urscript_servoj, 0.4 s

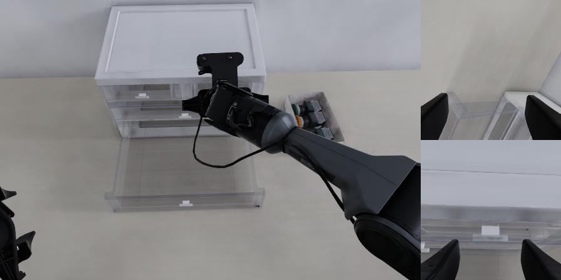R joints 36 120 -101 -41 49 63, 461 -8 181, 69 -3 -72, 0 -100 4, 51. L joints 20 46 -29 -14 42 -81, 208 348 190, 60 9 -79, 72 36 59, 66. Camera 12 32 697, 56 -1 -83, -2 -100 0
servoj([0.6347, 2.0980, -1.7627, -0.7148, 0.8517, 1.0986]) # right
rq_move(122) # right
servoj([0.3561, 0.8041, -0.5038, -0.2522, 0.7374, -1.4147]) # left
rq_move(83) # left

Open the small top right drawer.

servoj([0.6195, 2.1133, -1.7821, -0.7105, 0.8305, 1.0869]) # right
rq_move(136) # right
rq_move(82) # left
